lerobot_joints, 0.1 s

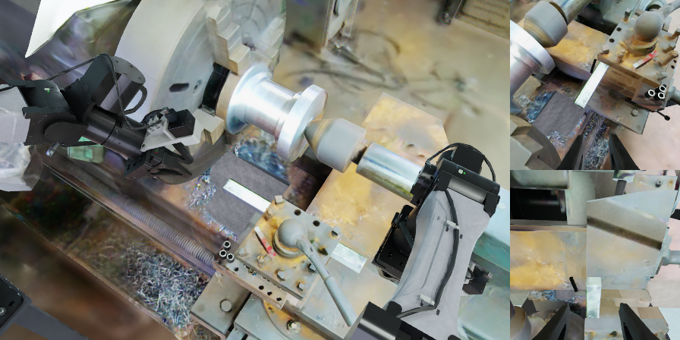R joints 3 123 107 -74 -3 90, 412 -276 210, -1 6 -100, -100 -4 1, 49. L joints -22 90 58 -18 28 28, 347 90 255, 36 -64 -68, -87 -49 0, 25. Camera 81 -231 925, 42 28 -86, 56 -83 0
{"right_j1.pos": 2.9, "right_j2.pos": 122.5, "right_j3.pos": 106.9, "right_j4.pos": -74.3, "right_j5.pos": -2.8, "right_j6.pos": 90.2, "right_grip.pos": 54, "left_j1.pos": -22.1, "left_j2.pos": 89.9, "left_j3.pos": 58.5, "left_j4.pos": -17.8, "left_j5.pos": 27.6, "left_j6.pos": 27.7, "left_grip.pos": 27}

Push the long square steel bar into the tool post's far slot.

{"right_j1.pos": 1.4, "right_j2.pos": 120.7, "right_j3.pos": 106.6, "right_j4.pos": -75.7, "right_j5.pos": -2.1, "right_j6.pos": 88.8, "right_grip.pos": 55, "left_j1.pos": -22.1, "left_j2.pos": 89.9, "left_j3.pos": 58.5, "left_j4.pos": -17.8, "left_j5.pos": 27.6, "left_j6.pos": 27.7, "left_grip.pos": 28}
